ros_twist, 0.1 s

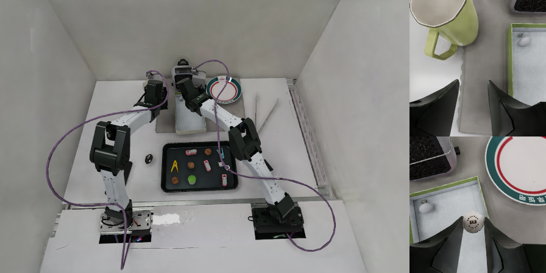R 572 5 107, 86 -17 -49, -21 -98 -3, 27. L 530 194 120, 83 5 -55, 5 -100 -2, 36. Camera -160 4 969, 50 -2 -87, -3 -100 1

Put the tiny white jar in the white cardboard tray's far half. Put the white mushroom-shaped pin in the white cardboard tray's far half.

right_twist: {linear: {x: -0.018, y: 0.014, z: -0.095}, angular: {x: -0.05, y: 0.09, z: 0.02}}
right_gripper: {position: 0.010}
left_twist: {linear: {x: -0.034, y: -0.038, z: -0.009}, angular: {x: -0.04, y: -0.05, z: -0.17}}
left_gripper: {position: 0.035}
